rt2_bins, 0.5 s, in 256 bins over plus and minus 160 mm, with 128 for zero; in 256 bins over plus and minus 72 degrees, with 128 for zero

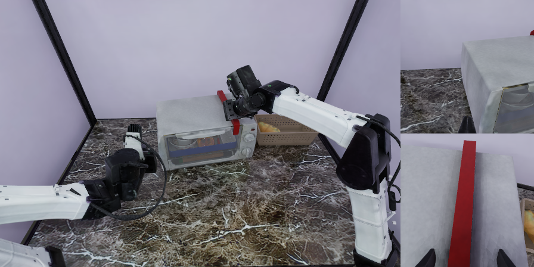R 479 -104 230, 73 14 -67, 22 -97 4, 57. L 325 196 211, 99 -4 -15, -4 -100 1, 0. Camera -159 22 684, 75 0 -66, -2 -100 -2

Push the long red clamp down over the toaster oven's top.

0 91 90 155 131 127 136 101 128 128 128 128 128 128 255
